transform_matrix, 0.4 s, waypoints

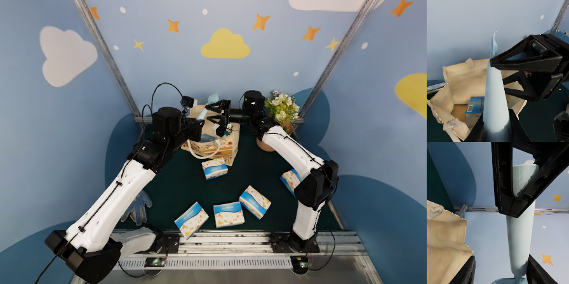R 430 74 402, 26 96 -9, 3 9 100, 57. L 367 112 409, 84 -46 -29, -45 -89 10, 25. Camera -53 64 798, 63 -1 -77, 0 -100 1
right matrix: -0.966 0.034 0.256 0.430 0.258 0.089 0.962 0.074 0.009 0.995 -0.094 0.402; gripper: 0.057
left matrix: 0.306 -0.452 0.838 0.367 -0.052 -0.886 -0.460 0.112 0.951 0.097 -0.295 0.409; gripper: 0.025

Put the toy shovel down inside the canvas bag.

right matrix: -0.964 0.029 0.265 0.413 0.267 0.085 0.960 0.028 0.005 0.996 -0.090 0.407; gripper: 0.056
left matrix: 0.329 -0.463 0.823 0.364 -0.068 -0.881 -0.469 0.109 0.942 0.098 -0.321 0.399; gripper: 0.000
